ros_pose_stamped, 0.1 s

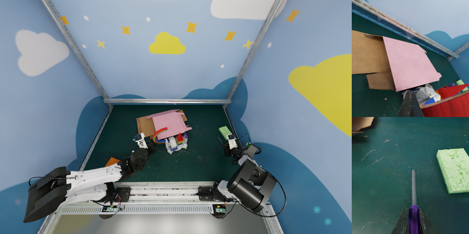R 288 -420 64, 78 23 -58, 26 -96 -2, 14. L 279 78 163, 94 -25 -25, -8 -84 53, 0. Camera -52 -56 800, 63 -2 -78, -1 -100 2
right_pose: {position: {x: 0.2878, y: -0.4195, z: 0.0642}, orientation: {x: -0.881, y: -0.114, z: -0.455, w: 0.070}}
right_gripper: {position: 0.0142}
left_pose: {position: {x: 0.2786, y: 0.0781, z: 0.1628}, orientation: {x: 0.780, y: 0.126, z: 0.559, w: 0.252}}
left_gripper: {position: 0.0000}

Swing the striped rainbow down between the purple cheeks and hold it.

right_pose: {position: {x: 0.2681, y: -0.3777, z: 0.0839}, orientation: {x: -0.877, y: -0.095, z: -0.452, w: 0.133}}
right_gripper: {position: 0.0000}
left_pose: {position: {x: 0.2797, y: 0.0676, z: 0.1797}, orientation: {x: 0.799, y: 0.083, z: 0.555, w: 0.216}}
